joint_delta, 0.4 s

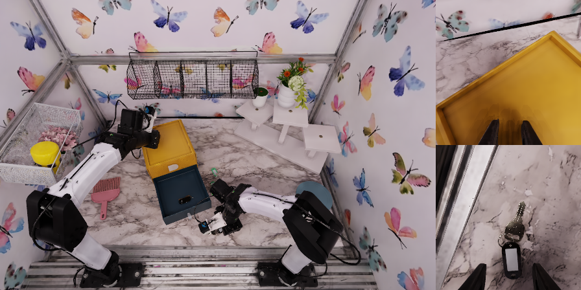R joints 47 91 49 -43 -13 -68, 156 -85 34, -11 23 -97, 91 41 -1, 45. L joints -16 95 84 -33 0 0, 451 186 237, 70 -18 -69, -25 -97 -1, 21. Camera -117 -62 893, 62 0 -78, 0 -100 0

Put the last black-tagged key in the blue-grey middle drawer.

R492513505505500501501 L503509485466503501499
